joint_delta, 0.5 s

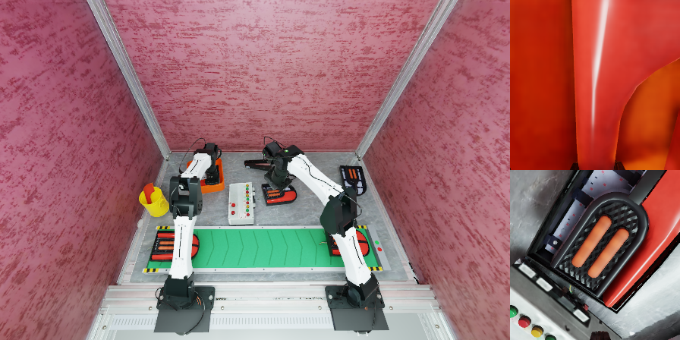R joints 34 133 132 -79 -1 79, 405 -30 136, 14 10 -99, -69 -70 -17, 0. L joints -5 144 125 -62 -1 -100, 518 265 18, 14 1 -99, 98 10 14, 18. Camera -120 67 892, 64 -1 -77, -1 -100 1

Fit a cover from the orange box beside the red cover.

L498494689317499503482
